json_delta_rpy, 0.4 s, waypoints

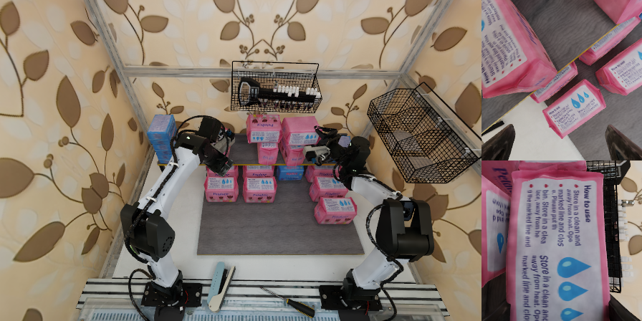R 513 -216 286, 82 57 -1, 2 -2 100, 70. L 403 162 246, 48 -17 -86, -59 -79 -17, 92. Camera -123 69 882, 64 1 -77, 1 -100 0

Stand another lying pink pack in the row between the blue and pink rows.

{"right": {"position": {"x": -1.4, "y": 1.1, "z": 7.3}, "rotation": {"roll": 0.1, "pitch": -1.7, "yaw": 0.5}, "grip": 0.31}, "left": {"position": {"x": 1.3, "y": -0.4, "z": -1.9}, "rotation": {"roll": 0.1, "pitch": 0.4, "yaw": 0.0}, "grip": 1.00}}
